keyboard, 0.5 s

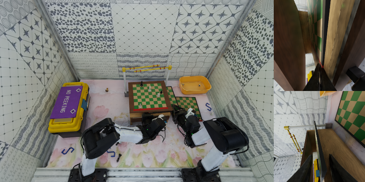R 251 762 471, -31 15 94, 1 99 -15, 40. L 64 756 432, -7 33 94, 3 94 -33, 0. Camera 879, 1 78 63, 100 -1 0

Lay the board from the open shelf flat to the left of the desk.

R> x1 L> d2 r1
